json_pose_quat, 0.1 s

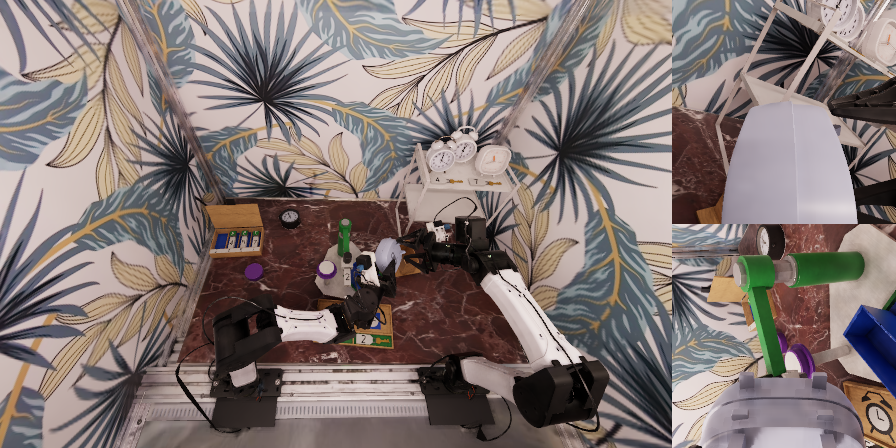R 304 -156 263, 43 75 -50, -24 -43 -87, 71. L 268 -98 243, 88 -47 1, -41 -76 50, 39. Camera -94 68 887, 62 -3 -79, -1 -100 3
{"right": {"position": [0.304, -0.156, 0.263], "rotation": [0.484, -0.836, 0.222, -0.131], "gripper": 0.071}, "left": {"position": [0.268, -0.098, 0.243], "rotation": [0.344, 0.702, 0.011, 0.623], "gripper": 0.039}}

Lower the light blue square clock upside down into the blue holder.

{"right": {"position": [0.297, -0.166, 0.268], "rotation": [0.485, -0.836, 0.221, -0.131], "gripper": 0.072}, "left": {"position": [0.267, -0.100, 0.243], "rotation": [0.349, 0.702, 0.006, 0.621], "gripper": 0.024}}
